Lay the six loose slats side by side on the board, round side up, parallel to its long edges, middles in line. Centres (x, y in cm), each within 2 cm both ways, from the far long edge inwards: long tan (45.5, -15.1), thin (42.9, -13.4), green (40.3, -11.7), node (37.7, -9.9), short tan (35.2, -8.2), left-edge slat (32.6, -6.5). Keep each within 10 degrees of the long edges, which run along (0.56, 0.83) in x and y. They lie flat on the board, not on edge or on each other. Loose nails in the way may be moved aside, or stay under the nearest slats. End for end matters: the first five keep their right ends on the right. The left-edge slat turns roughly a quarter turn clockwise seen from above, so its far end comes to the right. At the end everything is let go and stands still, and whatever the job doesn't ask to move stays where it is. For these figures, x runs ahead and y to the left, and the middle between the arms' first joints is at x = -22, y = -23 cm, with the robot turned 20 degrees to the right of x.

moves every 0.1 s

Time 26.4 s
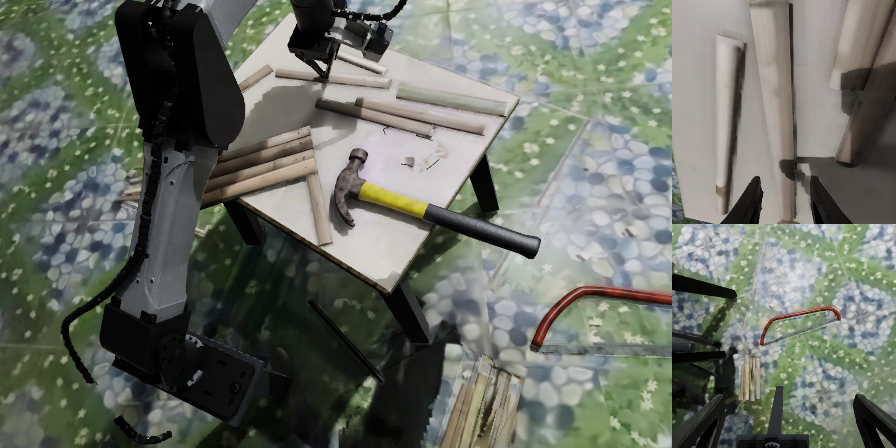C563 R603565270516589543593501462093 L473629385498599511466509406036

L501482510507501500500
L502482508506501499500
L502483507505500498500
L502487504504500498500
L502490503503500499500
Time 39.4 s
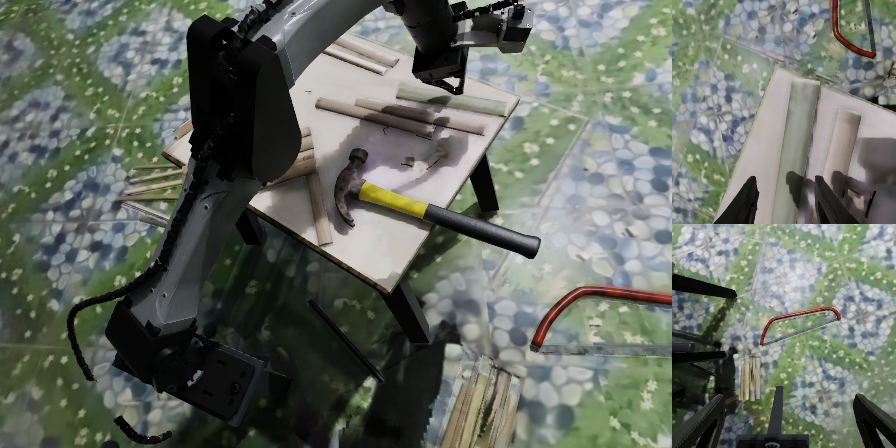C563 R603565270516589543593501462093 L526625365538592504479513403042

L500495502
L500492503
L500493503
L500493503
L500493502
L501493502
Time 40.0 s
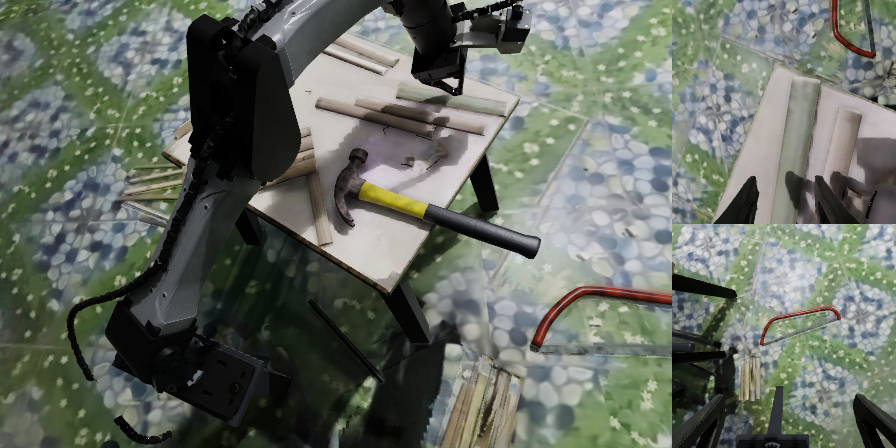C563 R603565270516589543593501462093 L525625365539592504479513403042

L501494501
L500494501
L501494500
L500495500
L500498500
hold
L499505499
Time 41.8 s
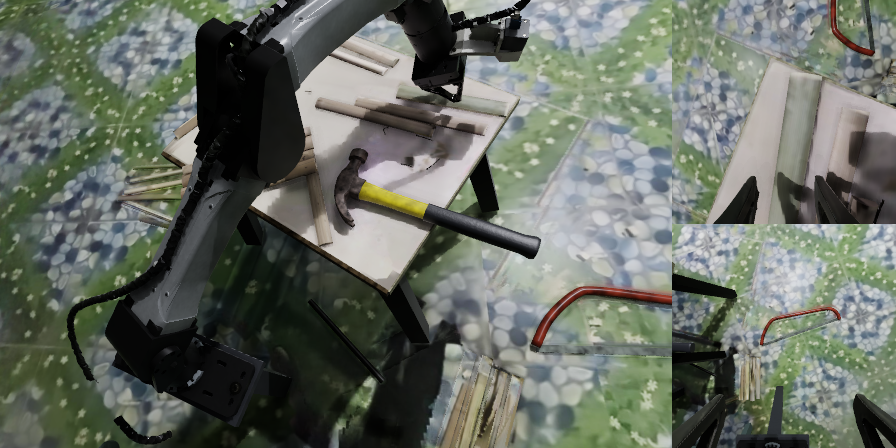C563 R603565270516589543593501462093 L525629365537593503479511403042

L496527496495500504500
L496525497496500504500
L496527496495500504500
L496526496496500504500
L496523497496500504500
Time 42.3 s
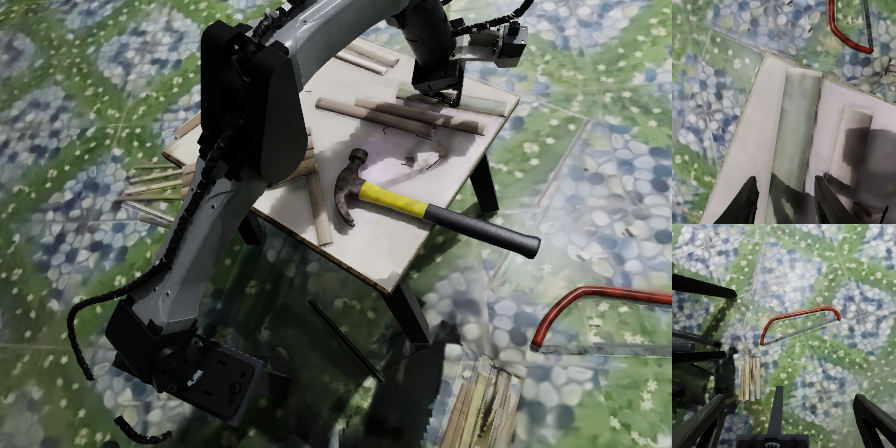C563 R603565270516589543593501462093 L525631365536593502479510403042

L497520497496500503500
L497519498497500503500
L497518498497500503500
L497517498497500503500
L498515498497500503500
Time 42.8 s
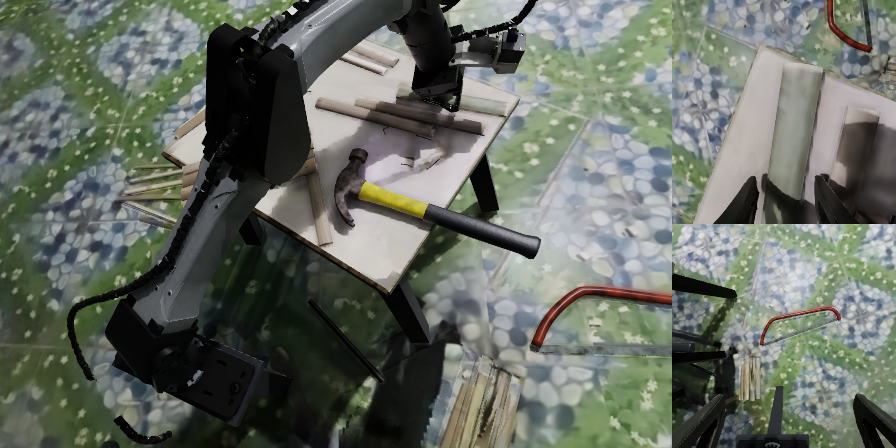C563 R603565270516589543593501462093 L525634365535594500479508403042

L498509498
L498506498
L497506497
L497506497
L497506497
L497506497
L497506497
L498505497499500501460
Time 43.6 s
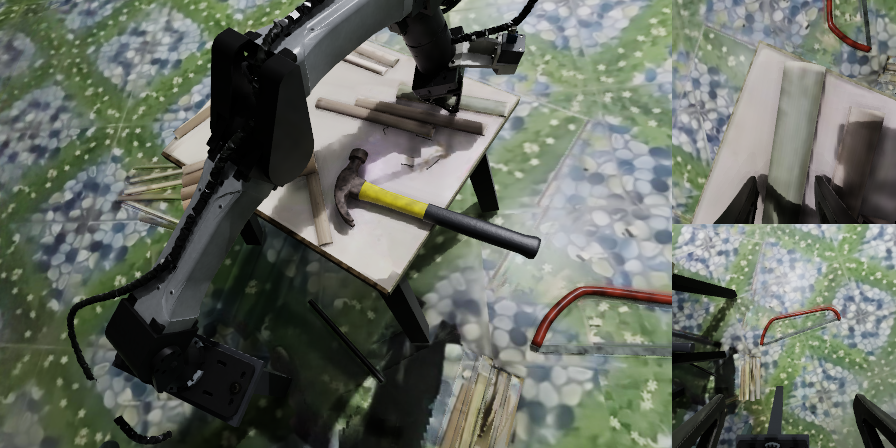C563 R603565270516589543593501462093 L525635365535594499479506402034

L497505498499500502460
L498505500501500502474
L498505501501500502475
L498505501501500502475
L498505501
L498504501
L498505501
L498505501
L498504501
L498505501
L498505501
L498505501
L499489503503500500490
L501474504506500498490
L499456509509500495490
L497439512512501493490
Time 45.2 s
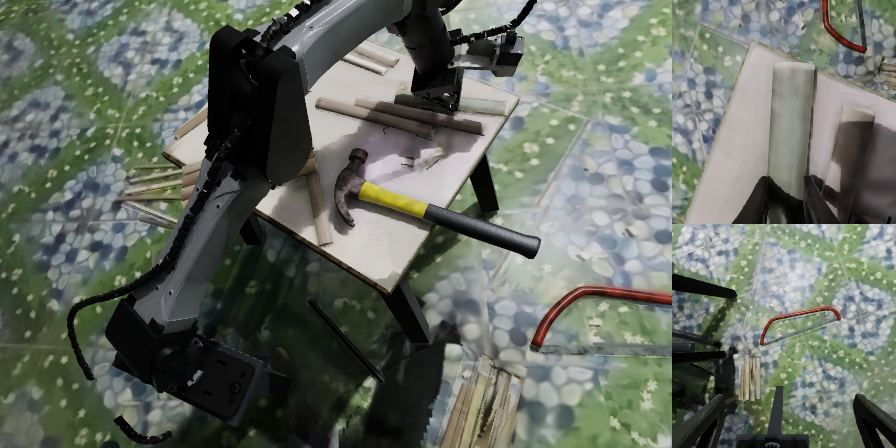C563 R603565270516589543593501462093 L524635364535594498479505402026

L483431526515504492490
L470424540519507490490
L448438551519511492490
L434454556518515494490
L425474550515518496490
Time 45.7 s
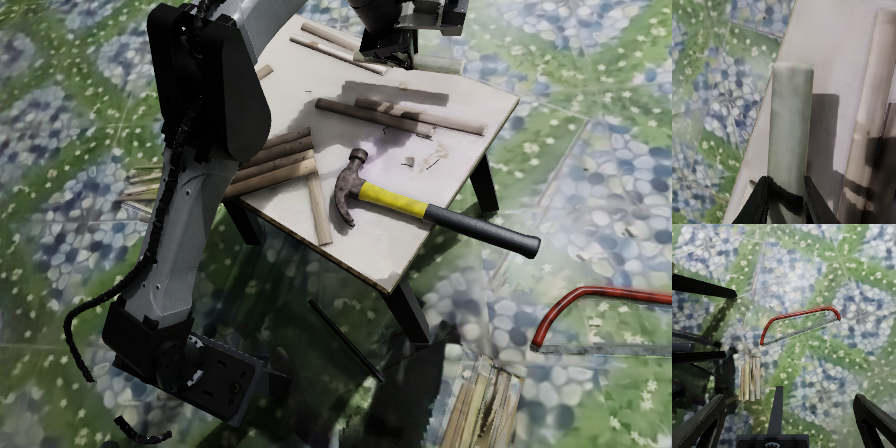C563 R603565270516589543593501462093 L505624380538592507473519406026

L423486544514521497490
L431494534512522497490
L438499526511523497490
L456502515508520497490
L471504509506517497490
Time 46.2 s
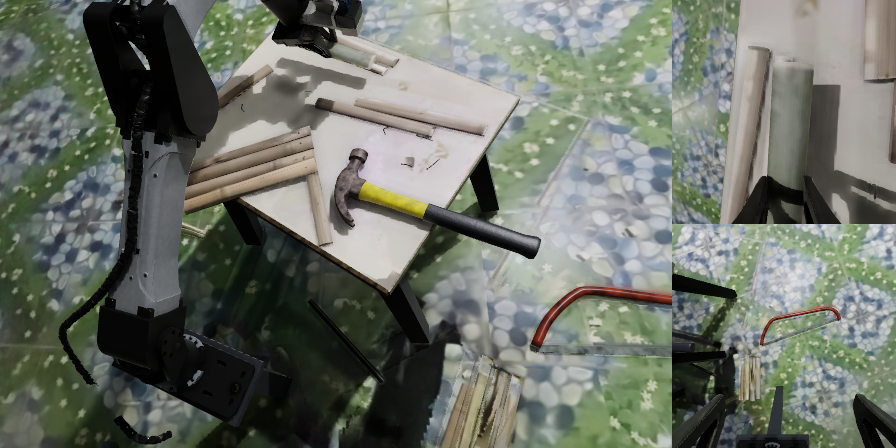C563 R603565270516589543593501462093 L473627394539592509457527414026

L491499503505513496490
L503494500504509496490
L510490499503507496490
L510488501503504496490
L509488501503503496490
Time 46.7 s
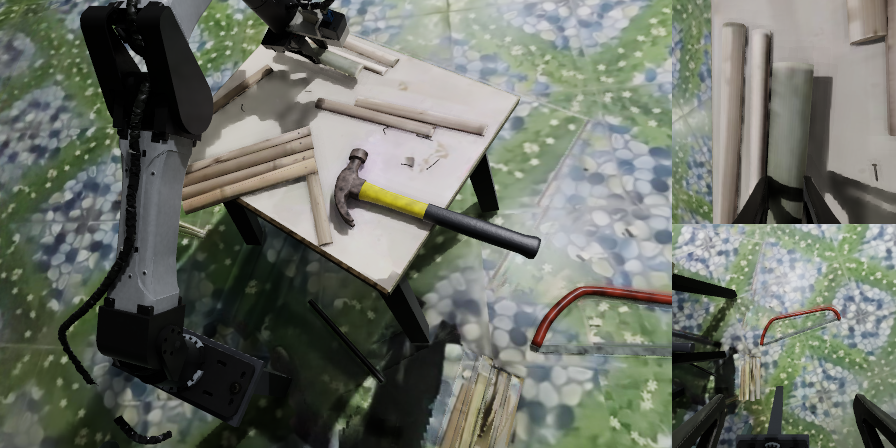C563 R603565270516589543593501462093 L470630394540591507451528417026

L509487502503502496490
L509486502503502496490
L508487501503502497490
L507488502503501498490
L505490501503501498490
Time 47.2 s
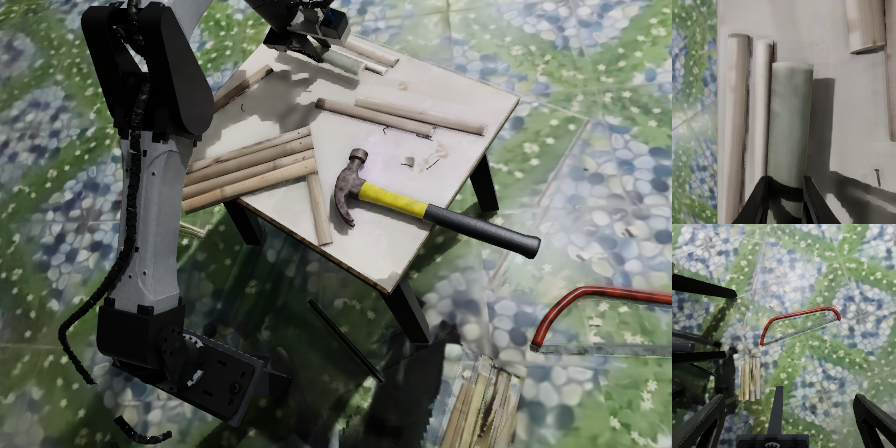C563 R603565270516589543593501462093 L472629394542590507451529418026

L503490501
L501491502
L499490503
L499491502
L499492502
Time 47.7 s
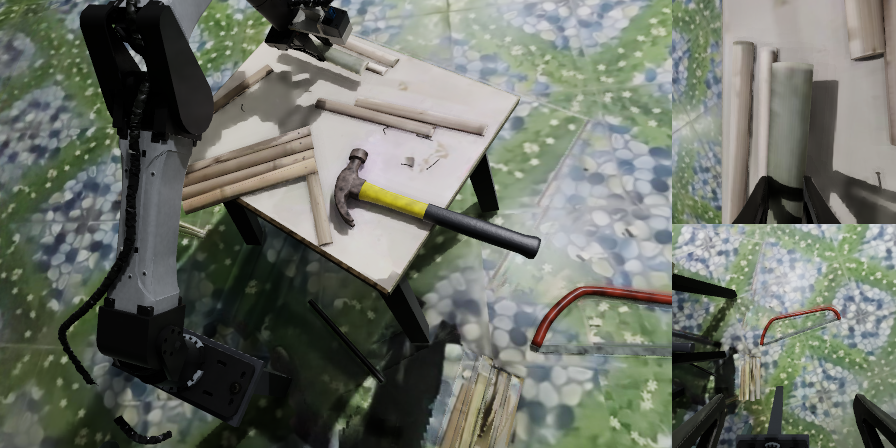C563 R603565270516589543593501462093 L472628394543590507450530419026

L499495502
L499499502
L499503500
L500503500
L500503500
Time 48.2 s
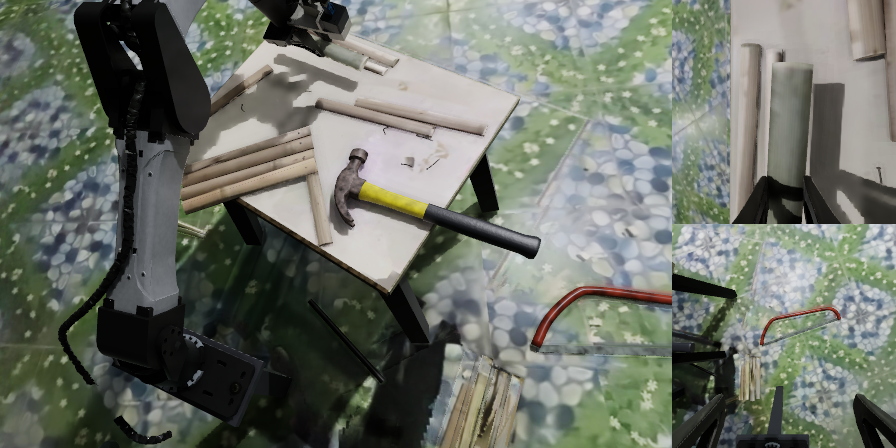C563 R603565270516589543593501462093 L472626394544590509451532419026

L499503500
L499503500
L500502499
L500503499
L500503499
L499502500
L500502500
L499509499498500501490
L499516498496500502490
L499521497495500502490
L498527496494500502490
L497529494493500502490
L497527494493500502490
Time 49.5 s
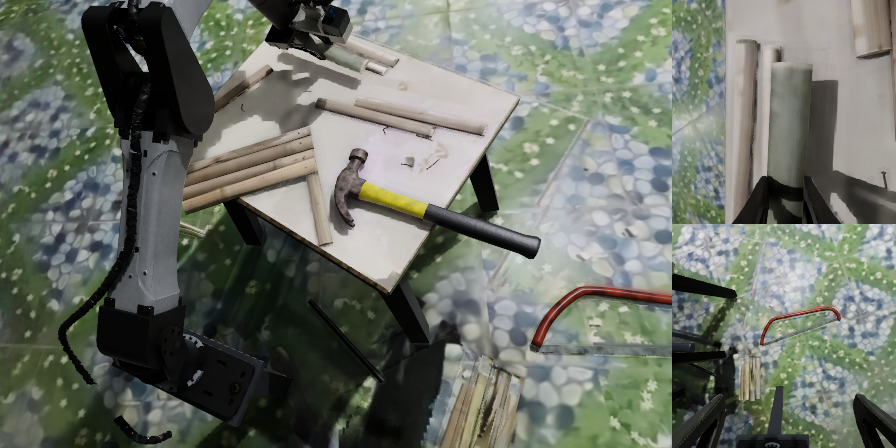C563 R603565270516589543593501462093 L472629394543590507450531419026

L498524494494500502490
L499521495495500502490
L499516496496500502490
L498515496496500502490
L498515496496500501490
L498515496496500501490
L498515496496500501490
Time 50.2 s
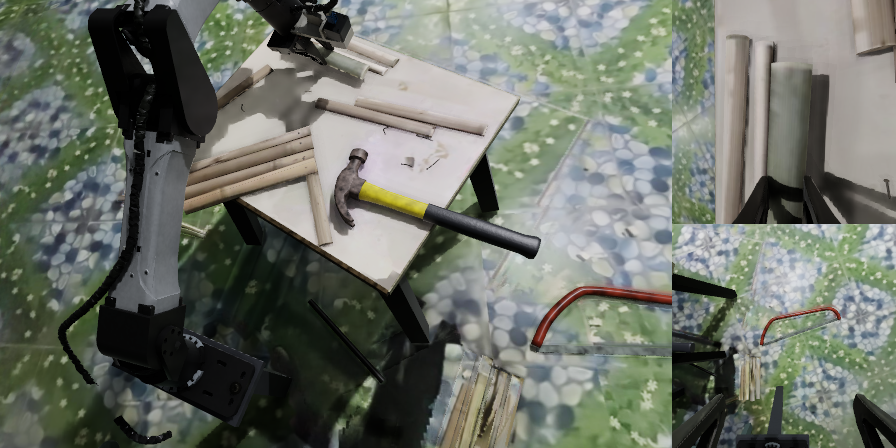C563 R603565270516589543593501462093 L472632394543590506450529418026

L499514496497500501490
L499509497
L499503499
hold
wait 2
L500499500500500501514
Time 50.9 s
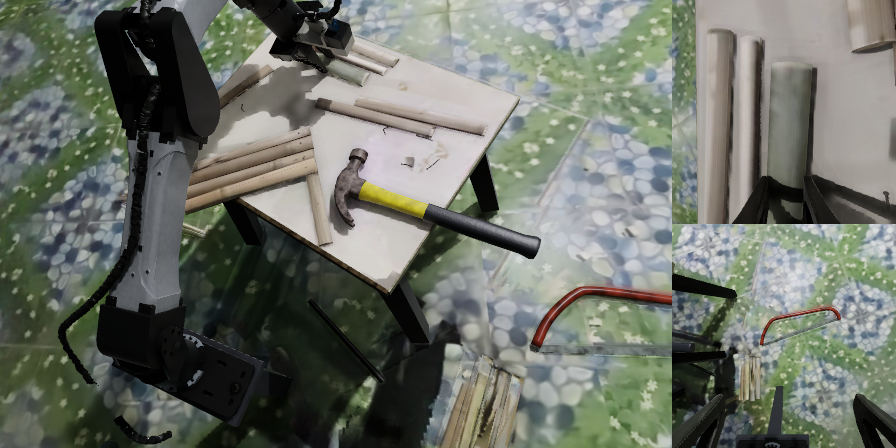C563 R603565270516589543593501462093 L472635393542591503450526418026

L500499499500500501507
L499499500500500500505
L498499500
L499485502503500500500
L501472503506500499500
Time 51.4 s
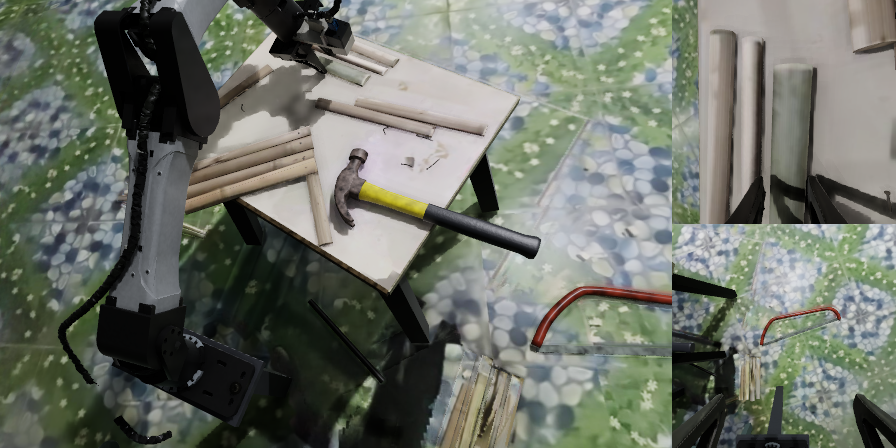C563 R603565270516589543593501462093 L472634393543590504450527418032

L504455505509500498500
L507438505512499498500
L521432499512498498504
L535432492510498499500
L553449478504496501500
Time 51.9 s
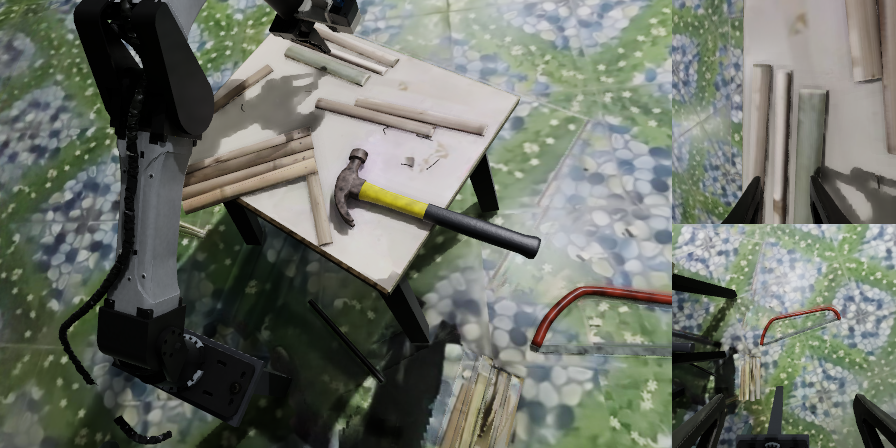C563 R603565270516589543593501462093 L479621392543590510450533420036

L563468467499494502500
L567483457495492505500
L566487453494490506500
L561490452494488507500
L556495451494487507500
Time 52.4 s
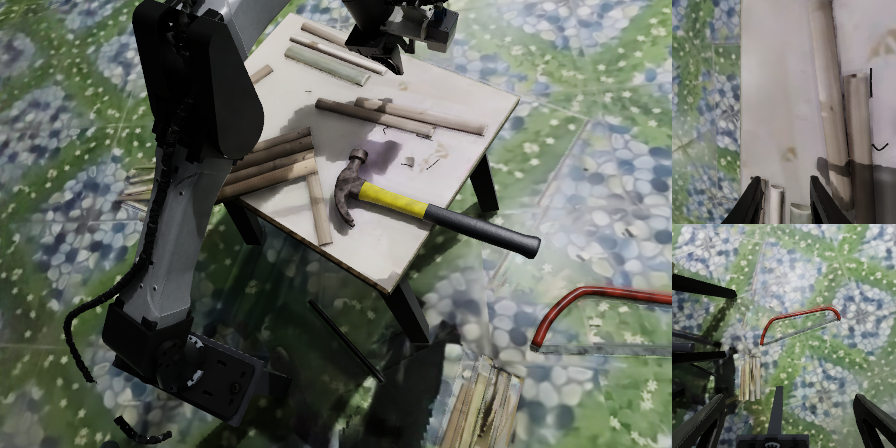C563 R603565270516589543593501462093 L505620373536593502448522417036

L547500455495486508500
L539505459496487508500
L527507471497488507500
L517508482498489506500
L507508494499491504500
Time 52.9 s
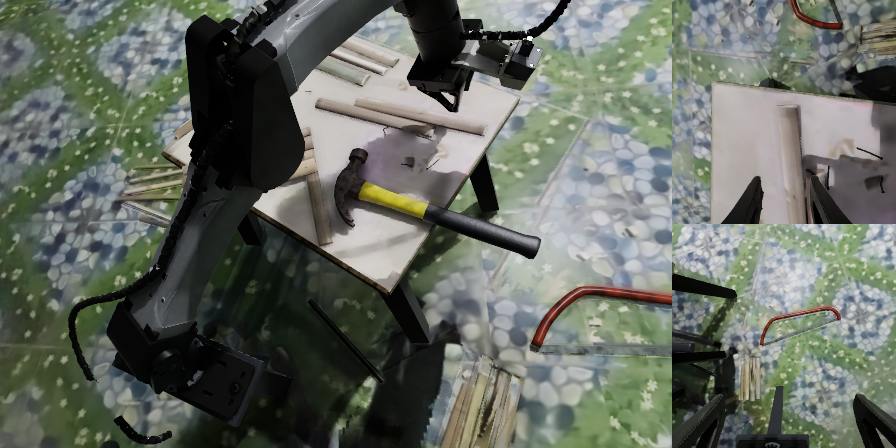C563 R603565270516589543593501462093 L524623353527596497453511412036

L499506503500493503500
L498502506501495502500
L498501506501496501500
L499501506501497501500
L499500506502497500500
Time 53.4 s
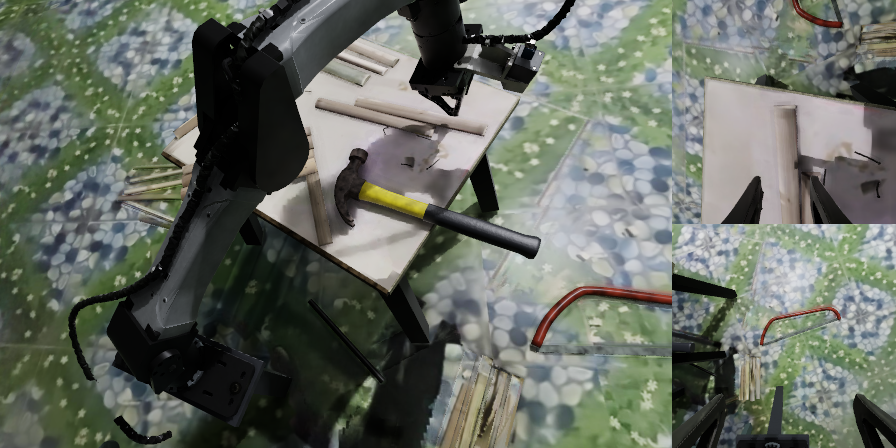C563 R603565270516589543593501462093 L523624353525597497456509411036

L500500506502497500500
L500500505
L501499505
L501498504
L501498503
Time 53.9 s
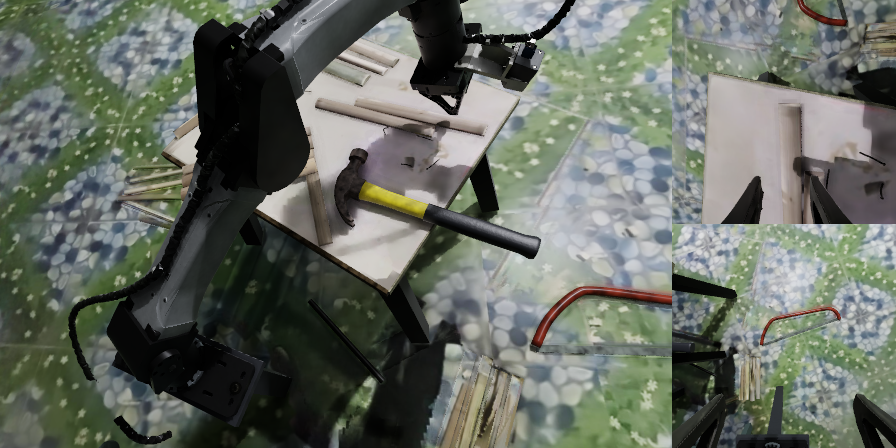C563 R603565270516589543593501462093 L523624354525597499458510410036

L500499502
hold
hold
L499497500
L500496500
